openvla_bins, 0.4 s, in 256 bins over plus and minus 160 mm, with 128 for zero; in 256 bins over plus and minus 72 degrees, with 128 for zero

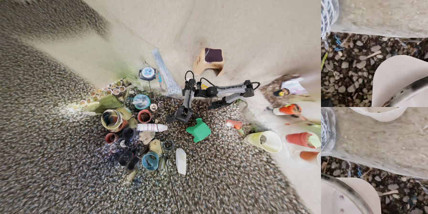R 361 -152 1002, -24 -23 94, 97 -11 22, 11. L 280 -143 1000, 18 2 98, 98 -7 -18, 7. Camera 1327, 0 -23 -97

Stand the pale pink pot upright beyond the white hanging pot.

128 127 128 128 128 128 0 127 128 128 128 128 128 0
